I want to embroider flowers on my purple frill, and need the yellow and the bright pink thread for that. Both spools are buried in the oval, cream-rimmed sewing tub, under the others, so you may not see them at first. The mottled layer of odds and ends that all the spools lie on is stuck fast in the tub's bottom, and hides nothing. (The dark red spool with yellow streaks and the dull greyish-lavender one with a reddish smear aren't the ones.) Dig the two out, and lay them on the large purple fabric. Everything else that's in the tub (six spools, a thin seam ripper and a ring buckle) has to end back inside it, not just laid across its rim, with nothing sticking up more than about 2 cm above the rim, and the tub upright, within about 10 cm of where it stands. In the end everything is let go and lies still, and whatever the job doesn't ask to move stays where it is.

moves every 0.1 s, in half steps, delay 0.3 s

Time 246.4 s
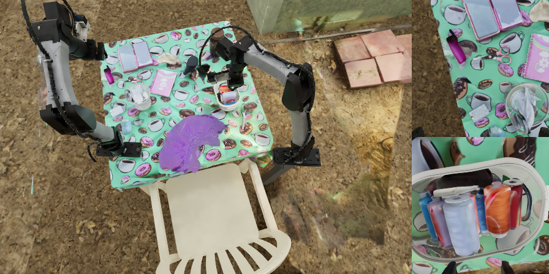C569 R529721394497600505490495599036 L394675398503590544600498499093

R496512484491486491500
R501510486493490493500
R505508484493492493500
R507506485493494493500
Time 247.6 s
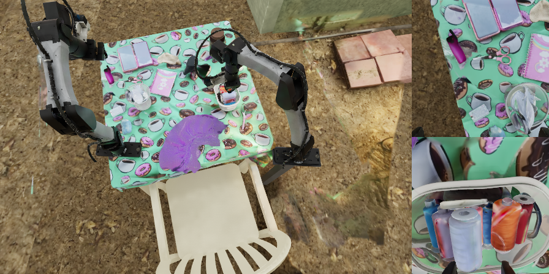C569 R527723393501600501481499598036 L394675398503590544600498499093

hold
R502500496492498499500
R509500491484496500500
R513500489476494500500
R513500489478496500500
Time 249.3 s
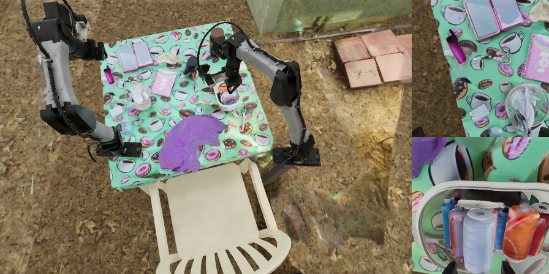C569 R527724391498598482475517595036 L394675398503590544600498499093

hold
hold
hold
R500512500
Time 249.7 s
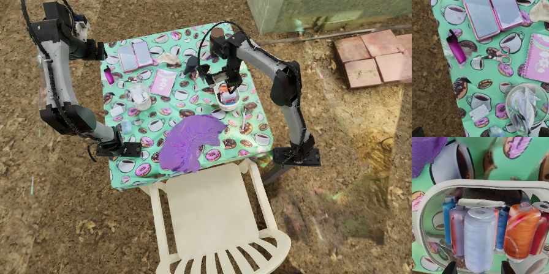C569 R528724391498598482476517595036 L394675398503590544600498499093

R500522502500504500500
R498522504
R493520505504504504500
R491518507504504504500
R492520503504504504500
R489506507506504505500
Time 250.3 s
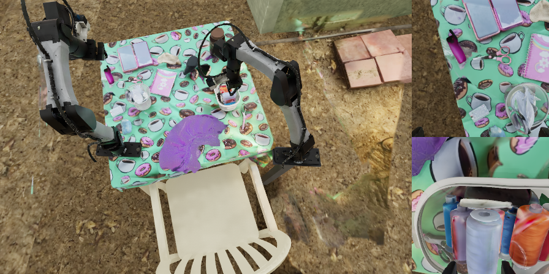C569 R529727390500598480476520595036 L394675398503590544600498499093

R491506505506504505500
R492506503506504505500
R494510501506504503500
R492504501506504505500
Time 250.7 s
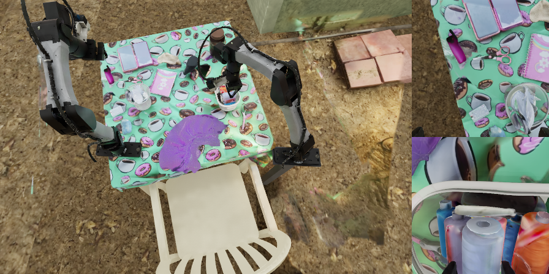C569 R529730390500598479476521595036 L394675398503590544600498499093

R494504503504504502500
R494504503
R494504503
R492504503
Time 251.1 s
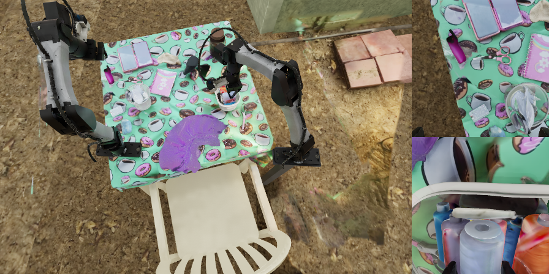C569 R529731390500598479476520595036 L394675398503590544600498499093

R494504503
R494504503
R494504503
R494504503
R496504504
R496502504
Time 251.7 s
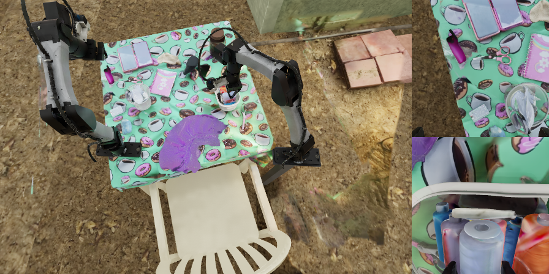C569 R529731390499598480478520595036 L394675398503590544600498499093

hold
hold
hold
R500498502502498500481
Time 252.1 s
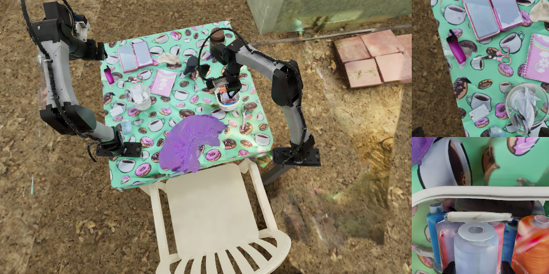C569 R528732390499598480479519596036 L394675398503590544600498499093

R500498502502498500481
R500500502502498500489
R500500502502498500492
R500500502502498500492
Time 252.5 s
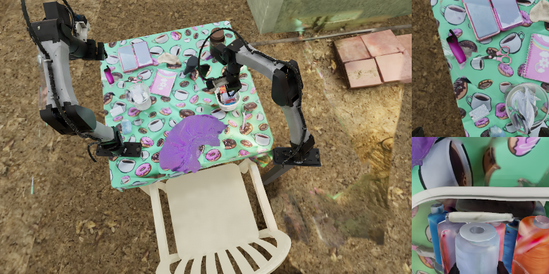C569 R528732390498598480479519596027 L394675398503590544600498499093

R500498502502498500492
R504478504
R505456507500500498490
R479436508508498503490
R455424506514498505490
R437454488514498501490
R426488471512500497490
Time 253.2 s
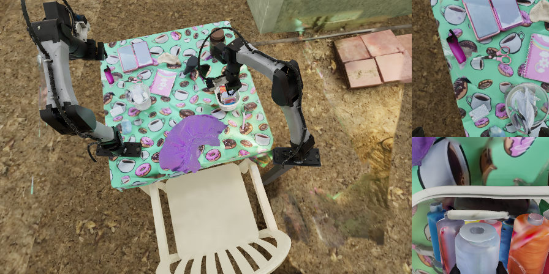C569 R527727393496599484478515596027 L394675398503590544600498499093

R429514467509502495490
R428522475513506495490
R423518489518508502490
R424514493520510504490
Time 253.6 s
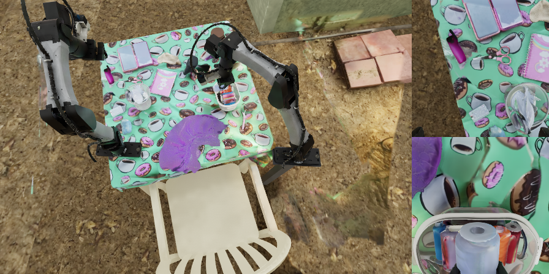C569 R514720390492600494473503596027 L394675398503590544600498499093

R436536492514508499490
R450562493507508495490
R470562499503508494490
R486574503497508490490
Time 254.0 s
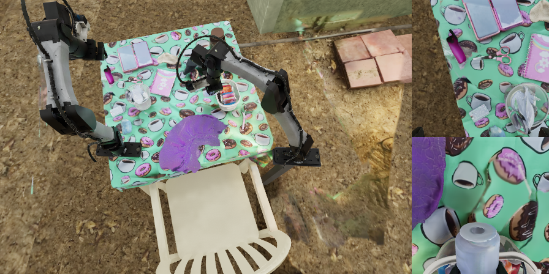C569 R503722386491600503474494596027 L394675398503590544600498499093

R494580503495506487490
R496572502493504487490
R498570500491504487490
R498556500493502489490
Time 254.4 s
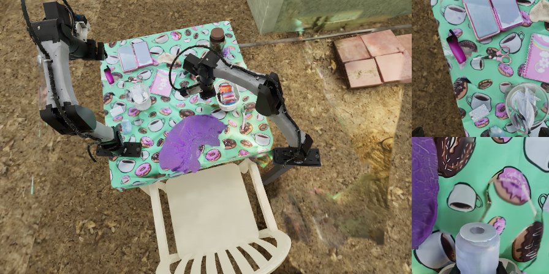C569 R499731386494600504475494597027 L394675398503590544600498499093

R496538500497502494490
R498530498
R498524498
R500524496
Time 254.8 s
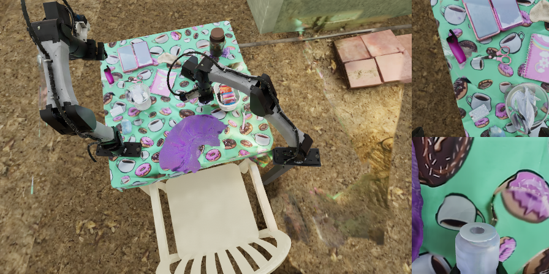C569 R499741386500600501476499597027 L394675398503590544600498499093

R503522494
R505520494496502496490
R505518492496502496514
R505516492496502496512
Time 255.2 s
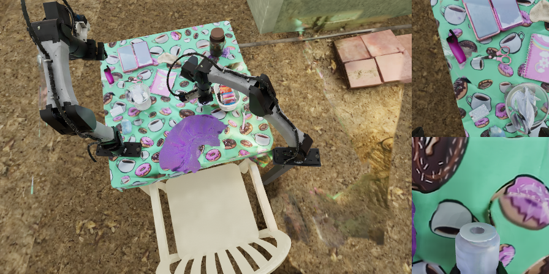C569 R498743387499600502476498597027 L394675398503590544600498499093

R505512494496502496508
R503510494
R503510494
R503508494
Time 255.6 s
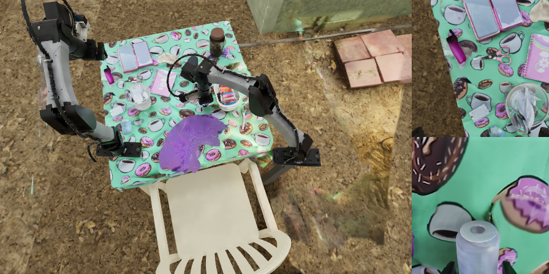C569 R498744387500600502476498597038 L394675398503590544600498499093

R502484496500500500500
R502456498502500504500
R508416497505500509500
R513382493507500513500
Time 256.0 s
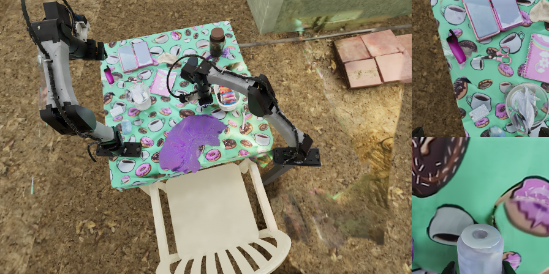C569 R499745386501600501476500597037 L394675398503590544600498499093

R532354497505500515500
R548342499503500512500
R574380503493500505500
R592426507484498498500
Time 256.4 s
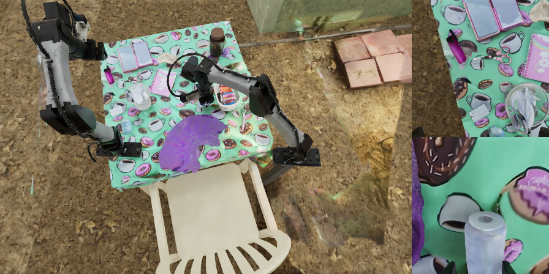C569 R500740385501600501476499597037 L394675398503590544600498499093

R588462508480498494500
R584482502481496492490
R571484493482494496490
R563480488484492498494
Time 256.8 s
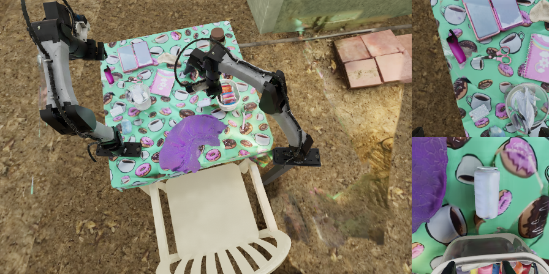C569 R511724387500600497479502598037 L394675398503590544600498499093

R551470491490492503500
R539466494493494507500
R537472493495496506500
R531476495495496506500
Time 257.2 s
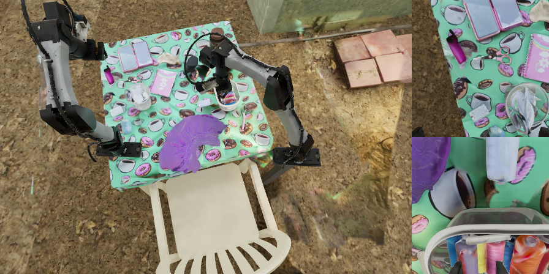C569 R520726386506599489479512597027 L394675398503590544600498499093

R524480496497496506500
R520482498499496506500
R520482500499496506500
R520480502501496508500
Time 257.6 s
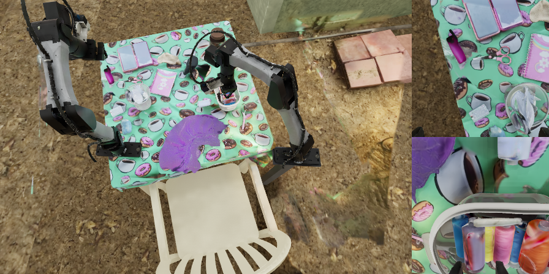C569 R525726386507599486479516596027 L394675398503590544600498499093

R516478504501498508500
R512476503503498508500
R504472502503498510500
R504474500503498508500
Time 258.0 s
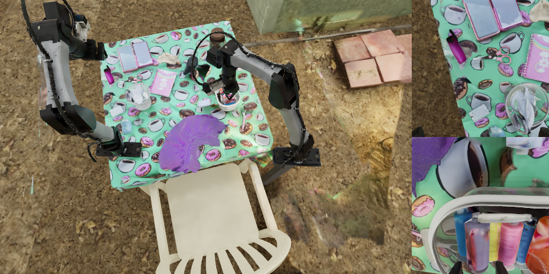C569 R528728385509598484478518596027 L394675398503590544600498499093

R504472500503498508500
R504472500503498508500
R504476500501498508500
R502484500
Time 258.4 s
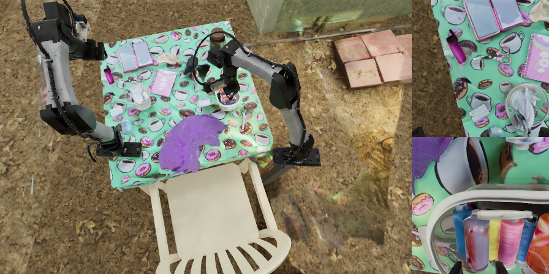C569 R528728386508598484478518596027 L394675398503590544600498499093

hold
R500506498
R500506498
R500506498
